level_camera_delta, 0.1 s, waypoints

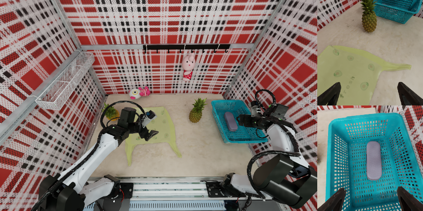R 529 607 396, 7 74 66, 100 -1 -10, 81. L -38 590 338, 72 57 39, 48 -1 -88, 92. Camera 795, -1 77 64, 100 1 0

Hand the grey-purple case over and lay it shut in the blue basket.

done
